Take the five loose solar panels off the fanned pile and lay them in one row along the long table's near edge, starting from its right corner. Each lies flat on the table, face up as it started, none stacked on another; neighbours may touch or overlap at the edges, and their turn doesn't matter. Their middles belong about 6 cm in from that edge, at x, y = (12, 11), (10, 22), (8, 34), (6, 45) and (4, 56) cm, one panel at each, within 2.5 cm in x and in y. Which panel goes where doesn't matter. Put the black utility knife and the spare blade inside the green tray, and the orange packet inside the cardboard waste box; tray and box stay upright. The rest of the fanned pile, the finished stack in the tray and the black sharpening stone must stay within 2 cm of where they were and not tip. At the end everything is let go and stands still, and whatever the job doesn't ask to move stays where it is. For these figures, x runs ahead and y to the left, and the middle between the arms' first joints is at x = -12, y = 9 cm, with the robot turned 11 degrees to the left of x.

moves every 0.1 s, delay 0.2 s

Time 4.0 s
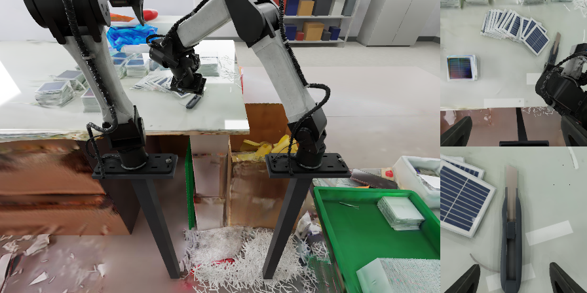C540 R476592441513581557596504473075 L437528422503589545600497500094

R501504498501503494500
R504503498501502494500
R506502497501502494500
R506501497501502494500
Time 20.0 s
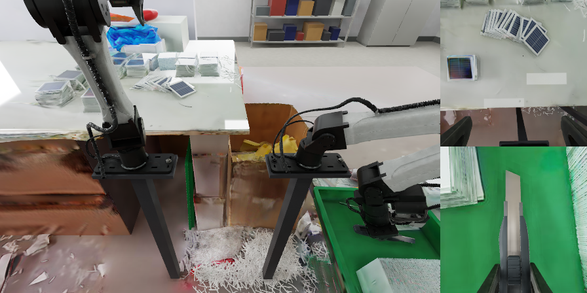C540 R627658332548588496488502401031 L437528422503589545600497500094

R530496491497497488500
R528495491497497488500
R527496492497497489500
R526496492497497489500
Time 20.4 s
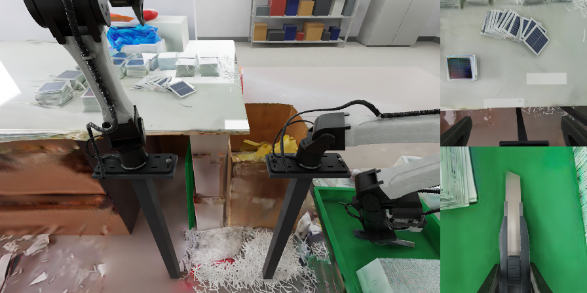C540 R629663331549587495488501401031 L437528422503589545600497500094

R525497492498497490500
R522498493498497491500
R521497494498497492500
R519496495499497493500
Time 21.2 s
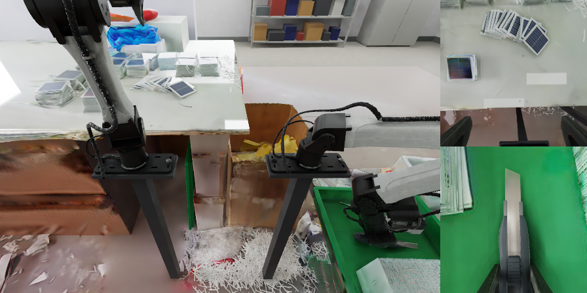C540 R631665330553585494488500401031 L437528422503589545600497500094

R516495495499497495500
R515495495499497495500
R515495495499497495500
R515495496499497495500
R516495496499497495500
R516495496499497495500
R516495496499497495500
R515495495499497495500
R515495495499497495500
R514495496499497495500
R512495497500497496500
R512495497500497496500
R511495497500498496500
R512495497500498496500
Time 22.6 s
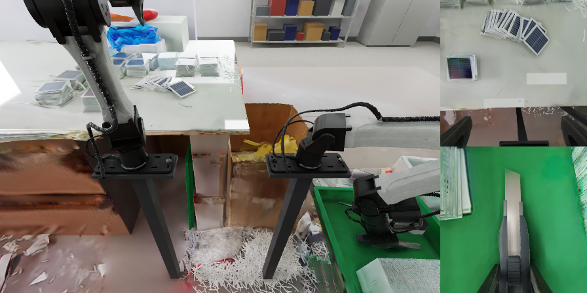C540 R633665330554584493489500401031 L437528422503589545600497500094

R511495497500498496500
R511494497500498496500
R511495498500498496500
R511495497500498496500
R511495497500498496500
R511495497500498496500
R512494497500498496500
R512495497500498496524
R510495498500498496524
R509495498500498496515
R509495498500498497500
R509495497499498496500
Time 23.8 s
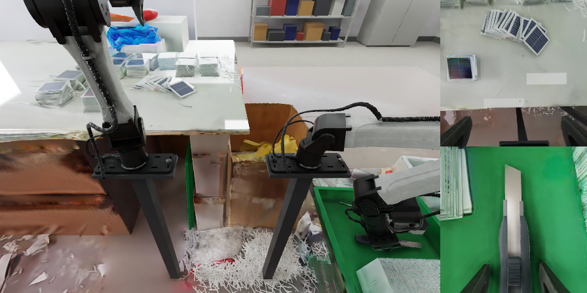C540 R633665330554584494489500401054 L437528422503589545600497500094

R509495497499498496500
R509489498499498496500
R509483497499498496500
R508469498499498496500
R507454498499498496500
R511443498499499494500
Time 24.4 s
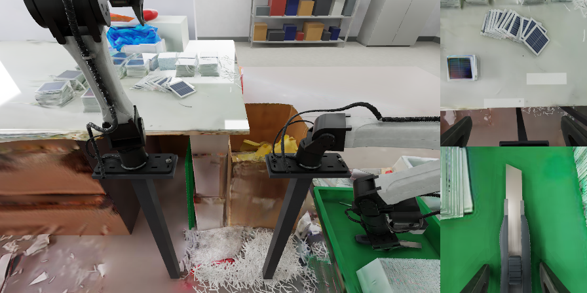C540 R632665330554584495489500401054 L437528422503589545600497500094

R514441498498499493500
R508449507499498495500
R502455514499498497500
R501466518498490499500
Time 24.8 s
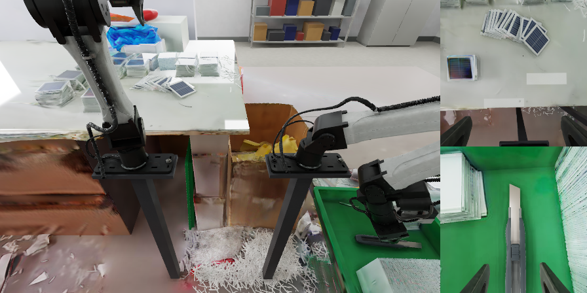C540 R632651330555583494490500401054 L437528422503589545600497500094

R502474516496484500500
R503481514495479500500
R502483517494474501500
R501485523494471501500
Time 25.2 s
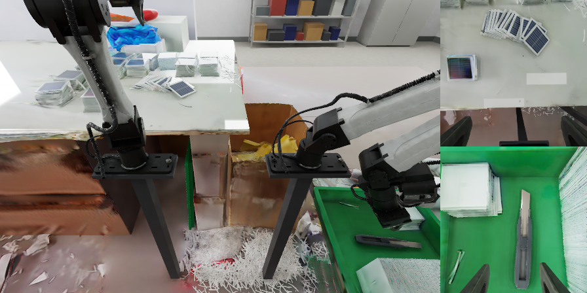C540 R630642335554584497498498400054 L437528422503589545600497500094

R501486526494469501500
R500488528494468501500
R498490529494469502500
R498491530495469501500
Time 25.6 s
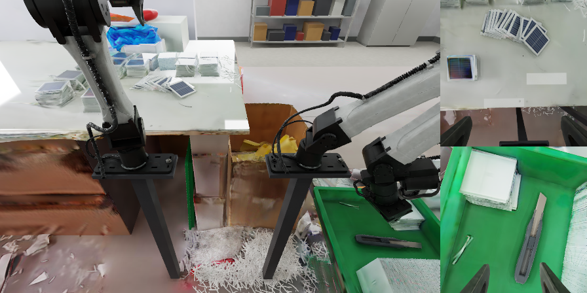C540 R629640341550586505523493403054 L437528422503589545600497500094

R498492531495469501500
R497492530495470501500
R498492530495470501500
R500491530495470500500
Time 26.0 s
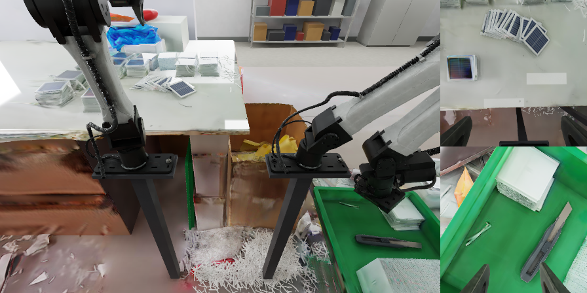C540 R625640349542590514550490414054 L437528422503589545600497500094

R502492529495470500500
R504491529495471500500
R504491528496471500500
R503491528495471500500
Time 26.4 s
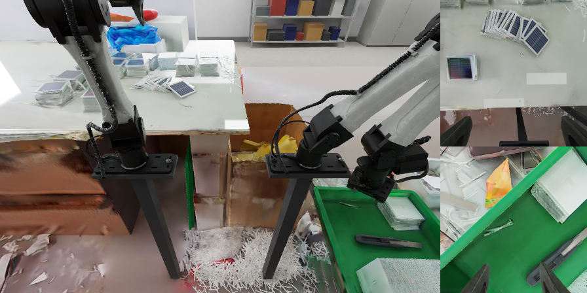C540 R622641358533592520573489433054 L437528422503589545600497500094

R502492527495472500500
R501492528495472501500
R501492526494472501500
R502492526494472501500
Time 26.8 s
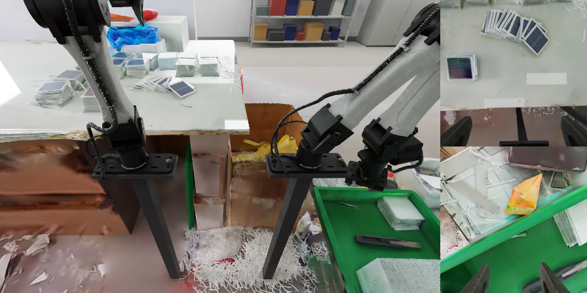C540 R620641367523594524589489456054 L437528422503589545600497500094

R501492526494472501500
R499492525494472501500
R498492525494472502500
R497492524494472502500
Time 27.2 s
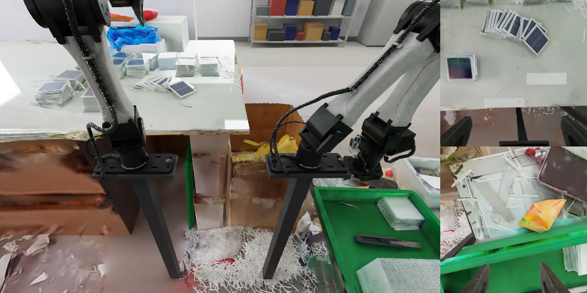C540 R619641375513596524598491483054 L437528422503589545600497500094

R498493524494472502500
R496496522493472503500
R494499520493472504500
R492503516492472505500
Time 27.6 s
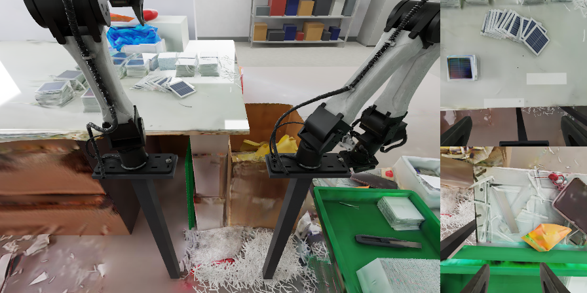C540 R618641383505597522599492511054 L437528422503589545600497500094

R488508512492472507500
R487515510493479506500
R488521511495486505500
R490527508496492503500
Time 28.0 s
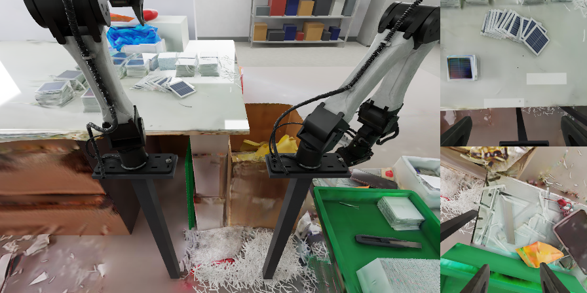C540 R618643390498599517593495537054 L437528422503589545600497500094

R496530506498495501500
R503531506
R509529507501498497500
R511520508502498496500
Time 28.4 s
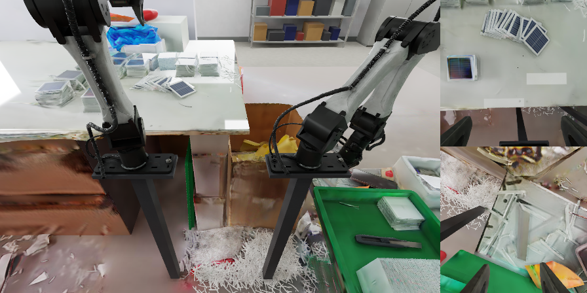C540 R613653391490599511589504545054 L437528422503589545600497500094

R511516509502498496500
R510513508502498496500
R509514507502498497500
R506512506501498498500
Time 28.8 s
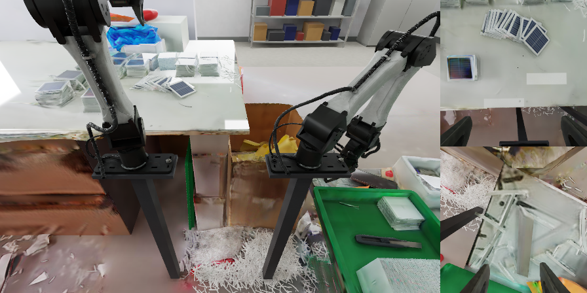C540 R613661391491599512589503545054 L437528422503589545600497500094

R506509506
R506508506501498498500
R506507506501498498500
R505508505
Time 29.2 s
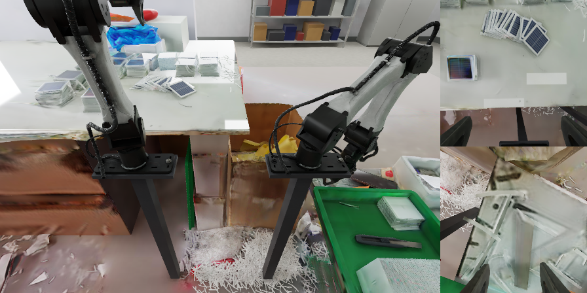C540 R614665392492599512589502545054 L437528422503589545600497500094

R504508505
R504505505
R504502505
R504499505
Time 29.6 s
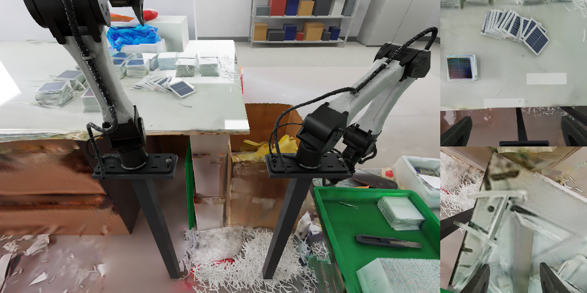C540 R614668392492599512589502545054 L437528422503589545600497500094

R504499505
R504499505
R504499504
R504499504
R504499504
R504499504
R504499504
R503499504
R503499504
R501499502
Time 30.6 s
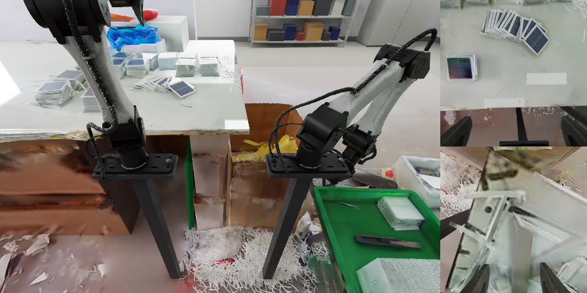C540 R615669392492599513589501545054 L437528422503589545600497500094

R501499502
R501499502
R501499501
R501499501
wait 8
R500502500
R499505500
R499505500500500500460
R497505499500500500460
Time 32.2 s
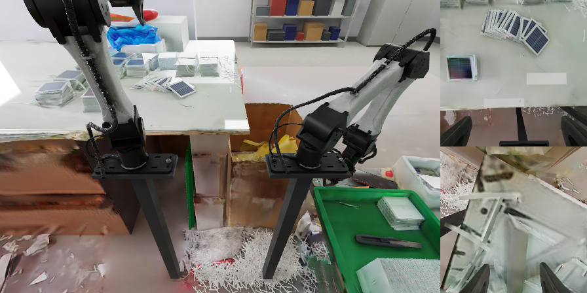C540 R616668393493599513589500546054 L437528422503589545600497500094

R496504498500501501464
R497503498500501500482
R497503498500501500482
R497504498500501500482
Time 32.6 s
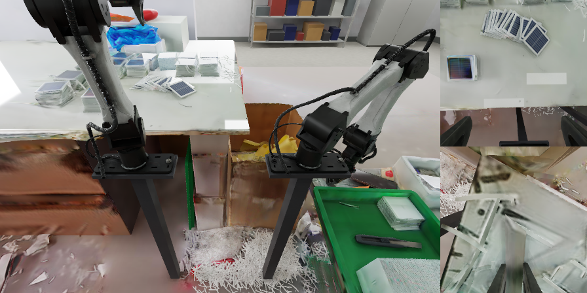C540 R616669393493599513589500547018 L437528422503589545600497500094

R497504498
R497503498
R497503498
R497503498
R497503498
R497504498
R497504498
R497503498
R498498499
R498492499
R498478499
R498464499
R502451501
R503446502
R503448500
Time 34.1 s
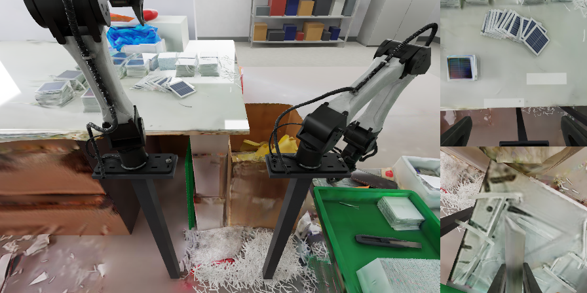C540 R615664393493599513588500547018 L437528422503589545600497500094

R497450494
R493458486498504504490
R492465480498508504490
R493476478498515504490
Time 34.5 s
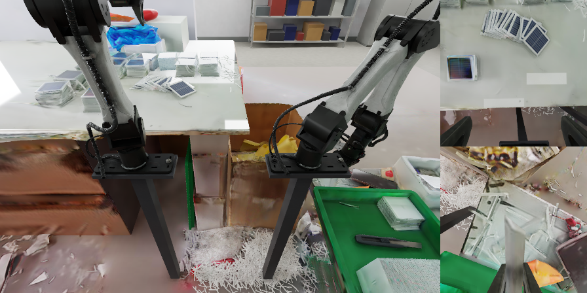C540 R618648394496599515588496547018 L437528422503589545600497500094

R494483478498522504490
R496487480499527503490
R499488481499530501490
R502489481500532500490
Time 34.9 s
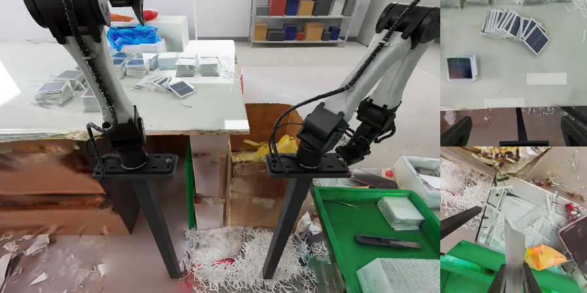C540 R616642390495599514593499537018 L437528422503589545600497500094

R505490482501533499490
R508492482501534498490
R511492482501534496490
R512493482501534495490
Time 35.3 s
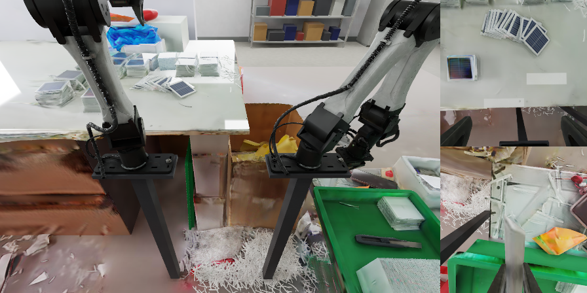C540 R614641383495599512599504512018 L437528422503589545600497500094

R513493482502533495490
R513493482502533495490
R514493482502533495490
R514493482501533495490
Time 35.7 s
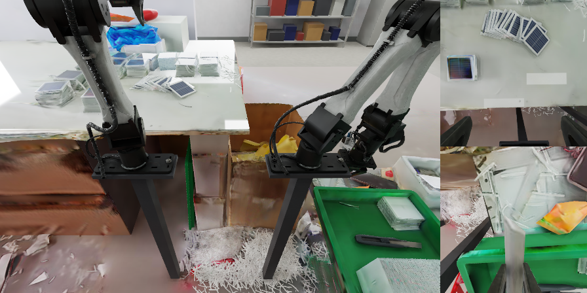C540 R614641377498599512598504483018 L437528422503589545600497500094

R514494482501533494490
R514494481501533494490
R513494480501533494490
R514493480501533494490
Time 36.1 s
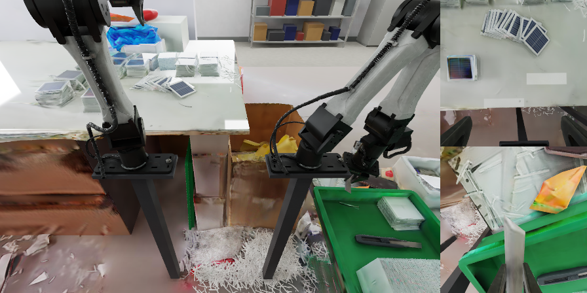C540 R614641372501599511590504456018 L437528422503589545600497500094

R514493480500533494490
R514493479500533494490
R514493479500533494490
R513493478500533494490
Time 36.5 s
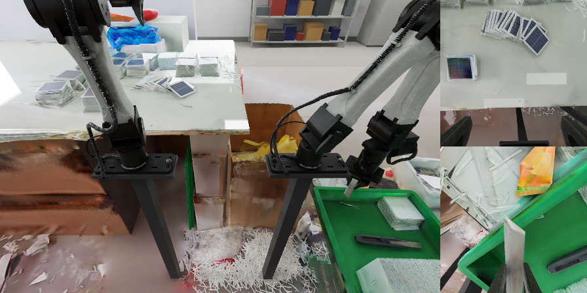C540 R615641366504599510574503432018 L437528422503589545600497500094

R513493478500533494490
R513494478500533494490
R513494478500533494490
R512496479500533494490
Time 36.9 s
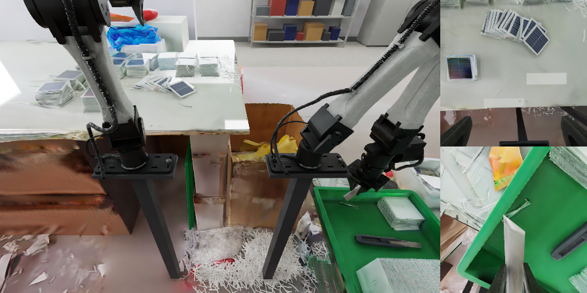C540 R615641360506600507552503414017 L437528422503589545600497500094

R511497480499533494490
R510499481499533495490
R508502482499533496490
R506507480499530496490
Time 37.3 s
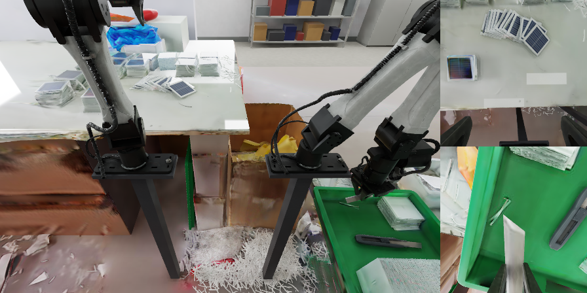C540 R617641355509599505526502403017 L437528422503589545600497500094

R505513480499527497490
R504523481499520497490
R507529484499513496490
R512532488499509495490
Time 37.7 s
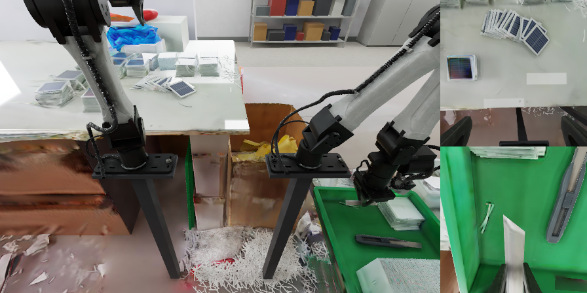C540 R617644350510600502502502400017 L437528422503589545600497500094

R516530491498506493490
R518520493498505492490
R516517493498505492490
R514514493499505493490
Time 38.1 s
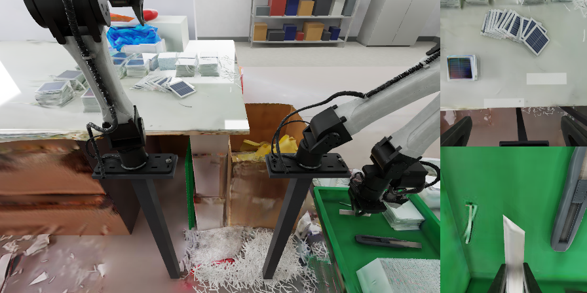C540 R616655349507600501497502400017 L437528422503589545600497500094

R511515494499505495490
R509513494499505496490
R509511494499505496490
R507510494499505496490
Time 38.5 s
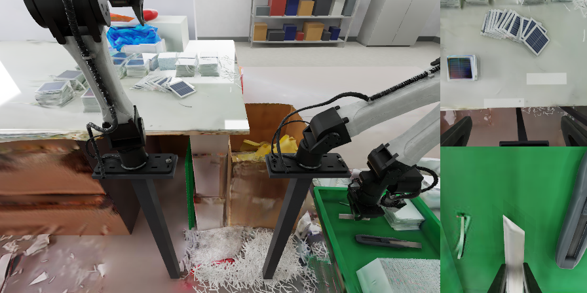C540 R617660348510600501497501400017 L437528422503589545600497500094

R506509494499505496490
R505509494499505496490
R506509494499505496490
R506506494499505496490
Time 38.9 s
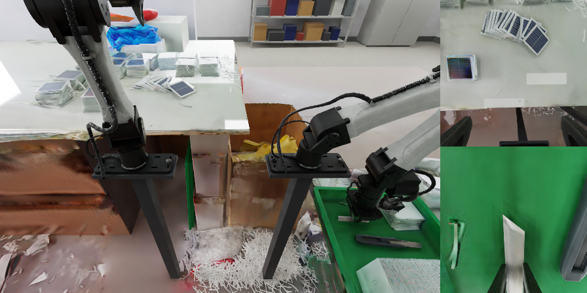C540 R618663348510599501497501400017 L437528422503589545600497500094

R506503494499505497490
R506500494499505497490
R505500494499505497490
R504500495499505497490
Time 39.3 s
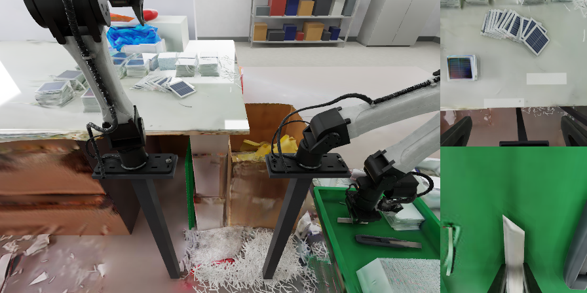C540 R618665348511599501497501400017 L437528422503589545600497500094

R504500495499505497490
R503500495499505497490
R503500495499505498490
R502500495499505498490
R502500495499505498490
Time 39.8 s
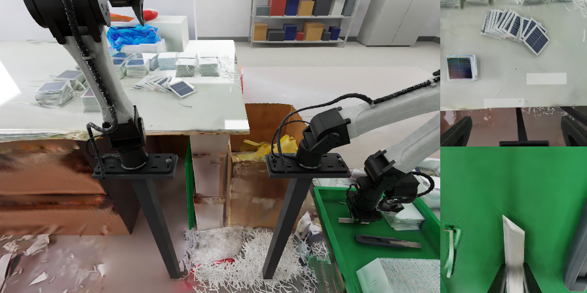C540 R619665348512599501497501400017 L437528422503589545600497500094

R502500495499505498490
R502500495499505498490
R502500495499505498490
R502500495499504498490
R501501496499503499490
R500501497
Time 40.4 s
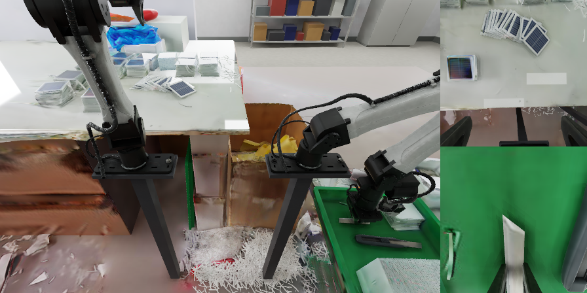C540 R619665348513599500495501400017 L437528422503589545600497500094

R499501499
R498500499
R498500499
hold
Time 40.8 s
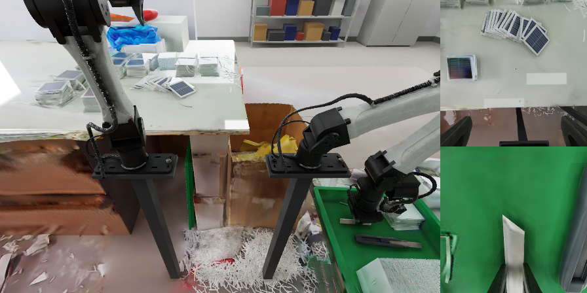C540 R620665347514599499493500400018 L437528422503589545600497500094

hold
R499500499500501500518
R499500499500501500518
R500501499500500500515
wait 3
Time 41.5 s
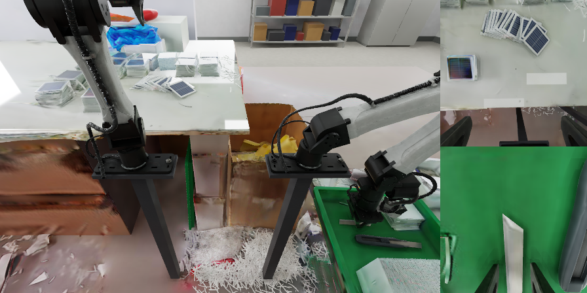C540 R620665347514599499493500400034 L437528422503589545600497500094

R498495500500498500500
R499489500500496501500
R501476500500492501500
R503462501500488501500
R506451502500485501500
R506450504501483502500
R501454510501481505500
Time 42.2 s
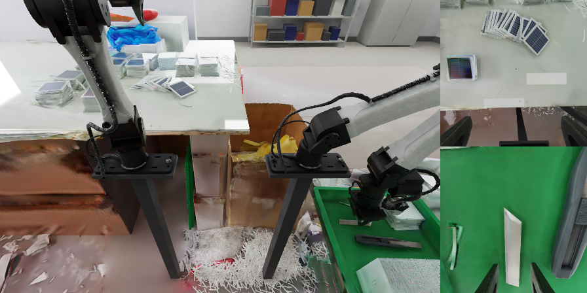C540 R620659347514599499497500400034 L437528422503589545600497500094

R495458517501479508500
R491469519499476510500
R492477521498472510500
R495484519497471509500
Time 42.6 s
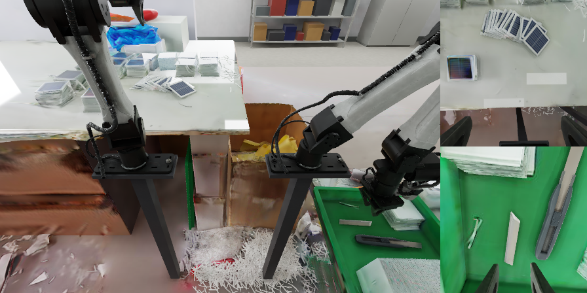C540 R623645347514599500511498401034 L437528422503589545600497500094

R500486518496471507500
R505485517495470506506
R508485518495470505506
R509486518495470504506
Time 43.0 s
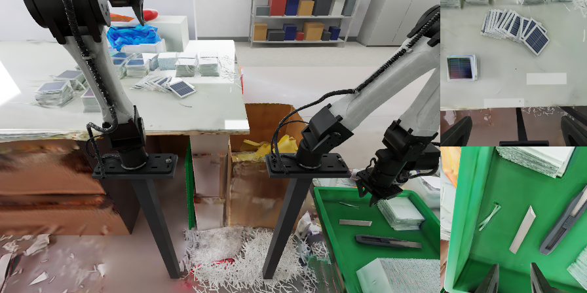C540 R621643353505600499536498407035 L437528422503589545600497500094

R508487519495470504500
R507489520495470505500
R508490521494471505500
R507492522494471506500
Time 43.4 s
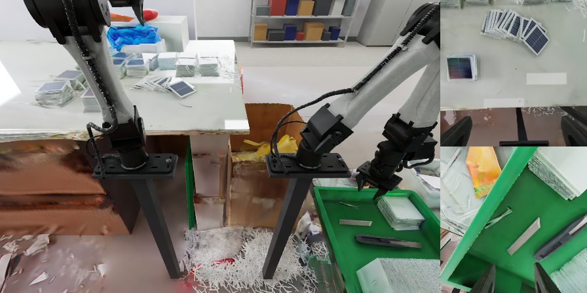C540 R624641359503600496559495420042 L437528422503589545600497500094

R503494521494471507500
R499497519493471509506
R497499518492471510506
R496500518492470510505
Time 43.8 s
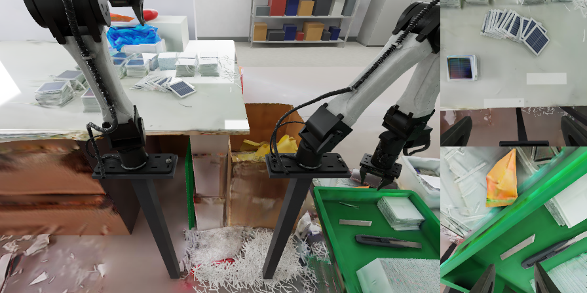C540 R630639366504600492578491438043 L437528422503589545600497500094

R497499518492470509500
R497499517492470509500
R497500516492470509500
R497502514492470510505
